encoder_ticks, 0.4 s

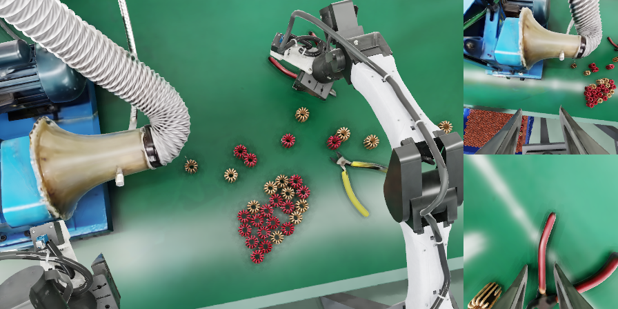R joints -5 144 119 -50 -17 -47, 543 -225 15, 27 28 -92, 71 -71 -1, 37. L joints 6 72 82 -67 5 7, 299 246 281, 54 -3 -84, -5 -100 0, 53. Camera 234 43 1012, 20 -7 -98, -34 -94 0
1990,3685,3401,1474,1850,1510,37,2113,2866,2977,1280,2108,2130,53

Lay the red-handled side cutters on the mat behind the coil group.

1992,3697,3408,1480,1846,1503,37,2113,2866,2977,1280,2108,2130,52
